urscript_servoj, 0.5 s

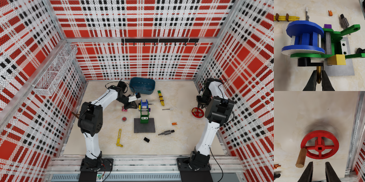R joints -21 130 116 -84 2 -9, 379 -453 86, -14 3 -99, -20 -98 0, 20. L joints -19 112 88 -53 43 62, 353 57 137, -6 -72 -69, -99 -3 11, 8. Camera -125 52 895, 64 0 -77, -1 -100 0
servoj([-0.3614, 2.2663, 2.0248, -1.4686, 0.0328, -0.1642]) # right
rq_move(198) # right
servoj([-0.3259, 1.9583, 1.5434, -0.9169, 0.7583, 1.0792]) # left
rq_move(233) # left

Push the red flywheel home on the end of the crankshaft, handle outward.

servoj([-0.3802, 2.2687, 1.9869, -1.5376, 0.0597, -0.1863]) # right
rq_move(200) # right
servoj([-0.3521, 1.9547, 1.5465, -0.8904, 0.7838, 1.0831]) # left
rq_move(255) # left
